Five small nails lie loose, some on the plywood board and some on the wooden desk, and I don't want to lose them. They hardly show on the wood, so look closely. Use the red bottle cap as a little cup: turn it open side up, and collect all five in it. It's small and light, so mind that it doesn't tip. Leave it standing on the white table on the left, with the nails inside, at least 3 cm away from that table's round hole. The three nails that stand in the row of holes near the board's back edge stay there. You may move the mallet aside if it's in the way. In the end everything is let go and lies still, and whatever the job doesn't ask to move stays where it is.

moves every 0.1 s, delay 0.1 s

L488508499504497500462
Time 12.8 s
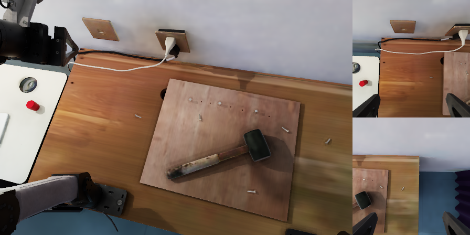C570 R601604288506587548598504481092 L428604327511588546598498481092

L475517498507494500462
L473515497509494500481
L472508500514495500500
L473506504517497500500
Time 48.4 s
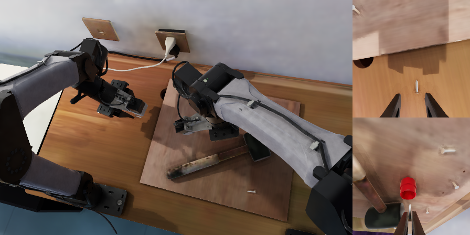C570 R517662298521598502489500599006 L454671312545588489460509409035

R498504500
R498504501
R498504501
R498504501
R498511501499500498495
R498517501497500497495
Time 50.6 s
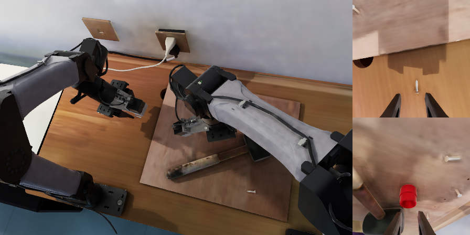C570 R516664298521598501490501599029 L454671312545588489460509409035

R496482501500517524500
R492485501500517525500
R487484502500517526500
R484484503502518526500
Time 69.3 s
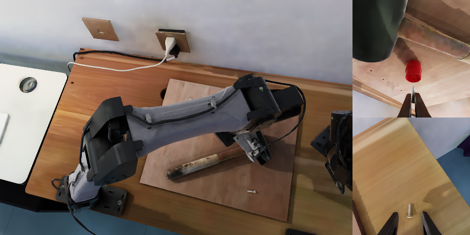C570 R590671289533582547573509432033 L517663296486597520423502437006

hold
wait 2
R496506497497500500500 L500500499
R493511495494500501500 L501501498
R494515494493501501500 L501501498
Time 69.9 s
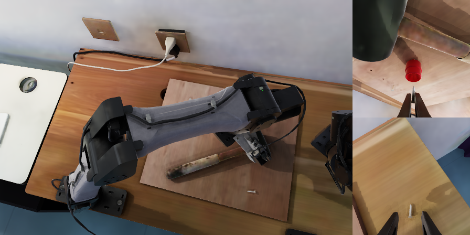C570 R590670289533582547573510432033 L517663296486597520423502436006

R494519494491500501500 L501501498
R496517495492500501500
R497514497493500500500
R497512499493500500500
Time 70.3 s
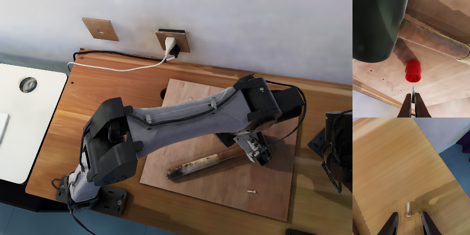C570 R590675288532585542572507431033 L517663296486597520423502436006

R497511500494499500500
R497507502495499500500 L500509500499500502494
R497504502497499500500 L500518500499500504494
R497504502497499500500 L500518500499500504494
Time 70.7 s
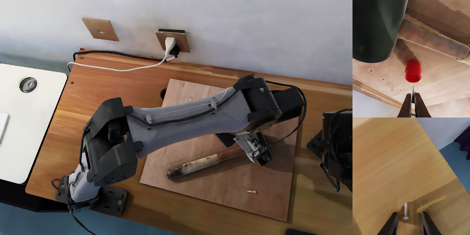C570 R590677287533586539572504430033 L517663296486597520423502436006

R496504501497499501500 L500515500499500504494
R496504502497499501500 L501507500
R496504501497499501500 L501503501
R496504501497499501500 L502502501500500500514
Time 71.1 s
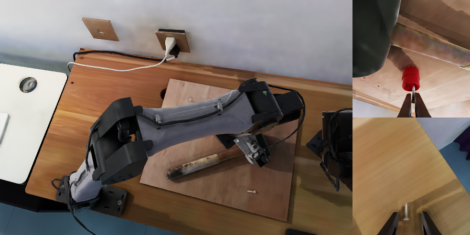C570 R590677288533586539572504430033 L517667296483597519423499436006

R497504499497499501500 L502502501500500500508
R497504497497499501500 L501502501500500500505
R497504496497499501500 L501502501
R497504495497499501500
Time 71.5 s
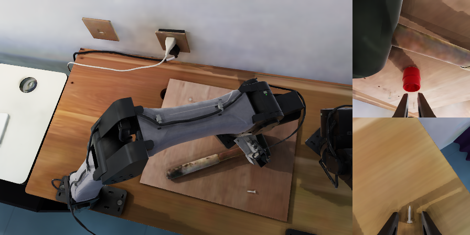C570 R590677289534586539572503430033 L517667296483597519423499436014

R498504495497499501500
R498503496
R498503496498499501467
R498503496498499501467
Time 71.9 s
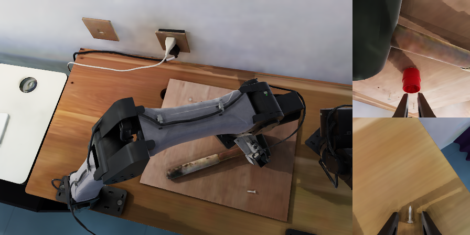C570 R589677289533586539572504431023 L517667296482597519423498436014

R500503495498500500488
R502503494498500500495
R502503494498500500495
R501503494498500500495
R502503494 L501491500501500497500
R502503494 L501482500502500495500
R502503494 L491474502500493493500
R502503494 L480467504498486492500
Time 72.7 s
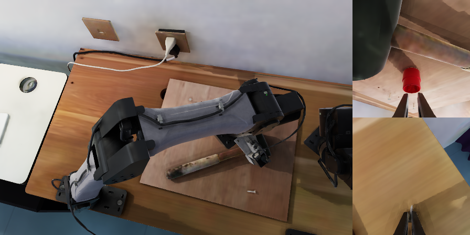C570 R589677290532586540572505431006 L517667296482597519423498436014

R502503494 L468465505495480490500
R502503494 L457469506493476490500
R502494495502500500495 L452477505492475490500
R502485495507500500495 L455484502492475489500
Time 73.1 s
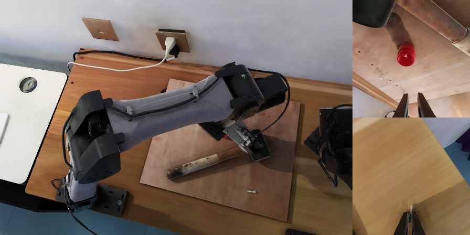C570 R589677290532586540572505431006 L508660299485598515436502424014

R492474496504499502495 L461488501493476487500
R483464500501497504495 L465489501494476486500
R483466506501498504495 L477490500495482488500
R477468509499497506495 L482491499496484488500
